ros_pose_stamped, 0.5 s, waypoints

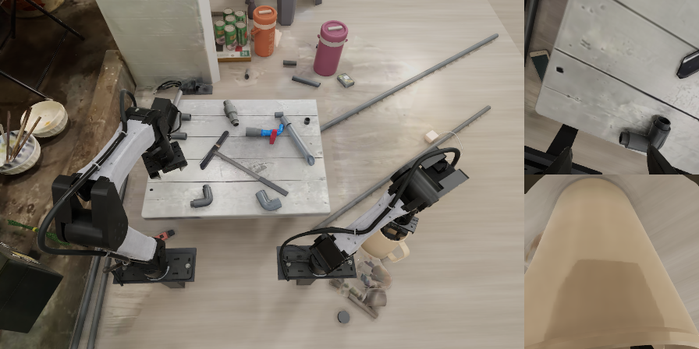R 119 -514 178, -27 2 -96, -53 -83 14, 28. L 249 196 400, 4 5 -100, 44 -90 -3, 58. Camera -178 -49 1177, 47 -3 -88, -3 -100 2
right_pose: {position: {x: 0.1193, y: -0.5144, z: 0.1776}, orientation: {x: 0.948, y: -0.286, z: -0.133, w: 0.032}}
right_gripper: {position: 0.0284}
left_pose: {position: {x: 0.2490, y: 0.1963, z: 0.4003}, orientation: {x: -0.973, y: -0.227, z: -0.025, w: 0.021}}
left_gripper: {position: 0.0577}

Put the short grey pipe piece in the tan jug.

right_pose: {position: {x: 0.1201, y: -0.5142, z: 0.1780}, orientation: {x: 0.948, y: -0.287, z: -0.132, w: 0.032}}
right_gripper: {position: 0.0277}
left_pose: {position: {x: 0.2551, y: 0.1981, z: 0.4123}, orientation: {x: -0.974, y: -0.220, z: -0.045, w: 0.004}}
